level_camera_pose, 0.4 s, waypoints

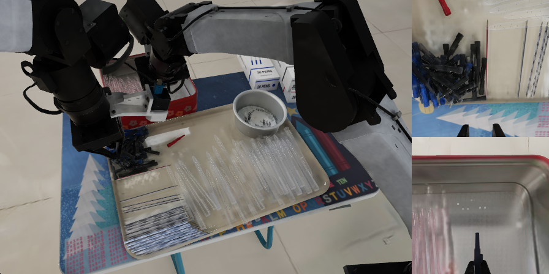R -94 448 530, -22 82 53, 93 0 38, 6. L -144 402 296, 12 99 4, 33 0 -94, 22. Camera 491, 3 78 63, 100 -4 0
R476612383478582553593500538006 L464601324512599504533500406022

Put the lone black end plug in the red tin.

R477615382479582552593500538000
